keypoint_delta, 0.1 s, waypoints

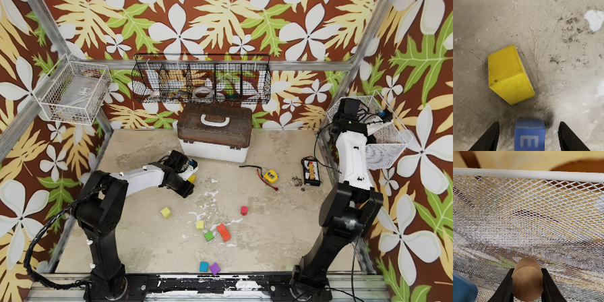R 506 599 517, 86 48 18, 21 -1 -98, 28. L -181 876 484, 20 95 26, 80 -1 -60, 58. Camera 898, 0 78 62, 100 0 0

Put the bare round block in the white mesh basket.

R500500500497501513503500482 L499500500467500526535499475
